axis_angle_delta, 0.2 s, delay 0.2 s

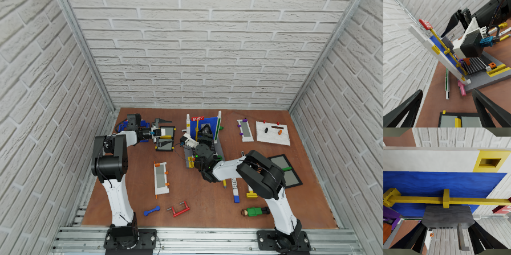R 438 -6 162, 98 -20 -1, 1 1 100, 68. L 450 174 142, 23 -96 -15, -79 -9 -61, 88. Camera -121 68 897, 62 0 -78, 1 -100 1

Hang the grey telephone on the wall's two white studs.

right position: 0.2 0.0 -0.1; rotation: -0.66 0.75 -0.04 0.4; gripper: 5.5
left rotation: -0.18 -0.90 -0.39 0.1; gripper: 8.8
